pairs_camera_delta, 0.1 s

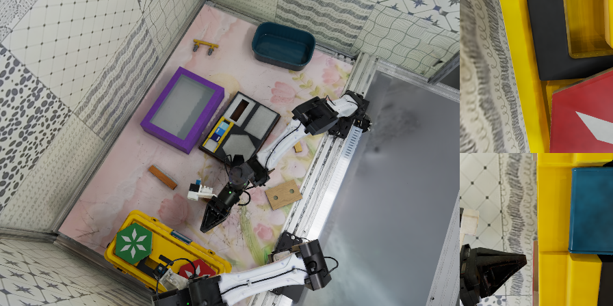R -74 223 986, -60 76 -25, 0 31 95, 29. L -119 397 897, -27 43 86, 59 -63 50, 0. Camera 1189, 0 -31 -95

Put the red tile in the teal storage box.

R: grip=-1 | L: position x=-15 y=+8 z=+16 rotation rx=+0.2 ry=+0.8 rz=+0.4
